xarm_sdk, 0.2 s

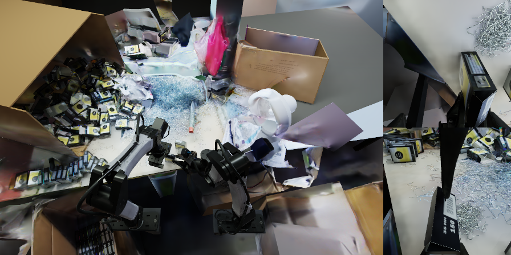R 277 70 48, 28 94 -20, 96 -29 -2, 22. L 253 115 99, -1 -17 -98, 96 -29 4, 72. Camera -92 -6 978, 51 0 -86, 2 -100 1
right.set_servo_cartesian([276.8, 69.6, 47.7, -173.7, -78.6, 66.8])
right.set_gripper_position(203)
left.set_servo_cartesian([252.7, 114.8, 98.8, 177.5, 9.7, 72.6])
left.set_gripper_position(662)

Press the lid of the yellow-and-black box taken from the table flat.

right.set_servo_cartesian([276.7, 69.7, 47.9, -173.9, -78.7, 67.1])
right.set_gripper_position(175)
left.set_servo_cartesian([252.7, 113.2, 88.0, 179.5, 9.5, 72.4])
left.set_gripper_position(663)
